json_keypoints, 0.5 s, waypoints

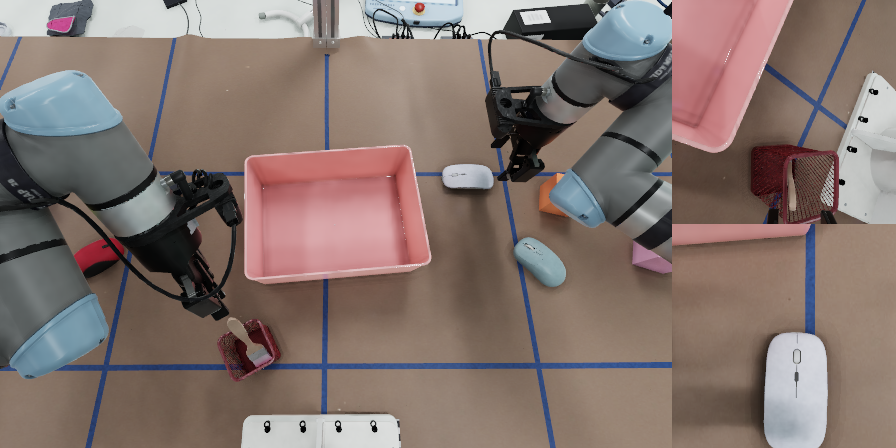R 584 -359 74, 0 7 -100, 100 0 0, 73. L 295 149 171, -45 -24 -86, -75 -42 51, 33. Camera 228 -18 684, 34 -1 -94, -1 -100 1
{"right": {"points": [584.4, -367.4, 193.9, 537.3, -359.2, 74.4, 630.7, -358.8, 74.0]}, "left": {"points": [349.0, 177.5, 273.7, 275.3, 137.4, 184.0, 314.8, 159.7, 157.1]}}

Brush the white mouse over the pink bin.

{"right": {"points": [580.9, -382.9, 118.7, 535.6, -322.2, 14.6, 628.8, -323.6, 14.9]}, "left": {"points": [324.0, 166.8, 223.7, 250.2, 125.9, 134.5, 289.3, 148.4, 107.3]}}
